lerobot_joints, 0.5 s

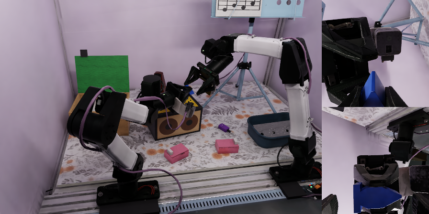R joints 33 110 104 -70 -60 93, 260 35 255, -36 80 -49, -84 -50 -19, 61. L joints -32 60 21 37 28 104, 245 57 247, 50 -86 -2, 18 13 -98, 18. Camera -568 289 688, 84 -13 -52, -15 -99 1
{"right_j1.pos": 32.9, "right_j2.pos": 109.7, "right_j3.pos": 103.7, "right_j4.pos": -69.8, "right_j5.pos": -60.2, "right_j6.pos": 92.9, "right_grip.pos": 66, "left_j1.pos": -32.3, "left_j2.pos": 59.6, "left_j3.pos": 21.2, "left_j4.pos": 37.1, "left_j5.pos": 27.5, "left_j6.pos": 103.5, "left_grip.pos": 19}

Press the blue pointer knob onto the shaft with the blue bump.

{"right_j1.pos": 34.5, "right_j2.pos": 107.2, "right_j3.pos": 99.9, "right_j4.pos": -64.2, "right_j5.pos": -58.9, "right_j6.pos": 96.3, "right_grip.pos": 66, "left_j1.pos": -32.3, "left_j2.pos": 59.3, "left_j3.pos": 21.6, "left_j4.pos": 36.5, "left_j5.pos": 27.5, "left_j6.pos": 103.5, "left_grip.pos": 4}
